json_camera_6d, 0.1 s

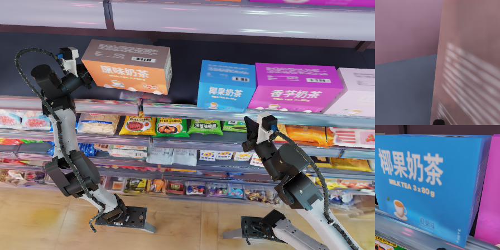R 190 -15 666, -36 -80 48, 93 -31 17, 0. L -342 -227 786, 61 -68 41, 79 48 -39, 0. Camera 894, 1 -49 -87
{"right": {"position": [0.190, -0.015, 0.666], "rotation": [-0.012, -0.511, -0.860, 0.934, -0.312, 0.172], "gripper": 0.000}, "left": {"position": [-0.342, -0.227, 0.786], "rotation": [-0.066, -0.560, -0.826, 0.787, 0.479, -0.388], "gripper": 0.000}}

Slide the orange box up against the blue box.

{"right": {"position": [0.190, -0.015, 0.666], "rotation": [-0.012, -0.510, -0.860, 0.934, -0.312, 0.172], "gripper": 0.000}, "left": {"position": [-0.344, -0.228, 0.784], "rotation": [-0.060, -0.552, -0.832, 0.790, 0.483, -0.377], "gripper": 0.000}}
